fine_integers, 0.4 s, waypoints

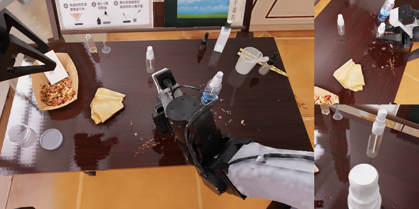R 292 -33 71, 82 30 -49, 40 -91 12, 25. L 280 173 256, 18 -68 -71, -87 -45 20, 49. Camera 49 -2 551, 42 -2 -91, -3 -100 2
29209,-3309,7090,-25451,-6290,-15336,2474,28014,17318,25625,21780,-12088,7125,4908

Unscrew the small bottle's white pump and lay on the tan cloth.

25647,-420,11724,-20456,-13431,-10407,1388,27964,9309,23227,14251,-13980,10946,4811
